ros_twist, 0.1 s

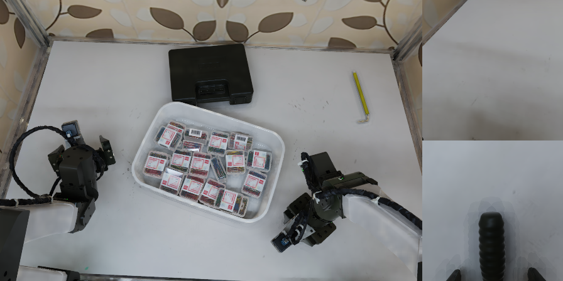R 174 -202 20, -14 23 -96, 77 63 4, 48. L 353 346 64, 82 36 -45, 36 -93 -9, 95. Camera 20 3 827, 43 1 -90, 5 -100 1

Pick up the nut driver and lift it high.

right_twist: {linear: {x: 0.000, y: 0.000, z: 0.000}, angular: {x: 0.00, y: 0.00, z: 0.00}}
right_gripper: {position: 0.048}
left_twist: {linear: {x: 0.000, y: 0.000, z: 0.000}, angular: {x: 0.00, y: 0.00, z: 0.00}}
left_gripper: {position: 0.095}
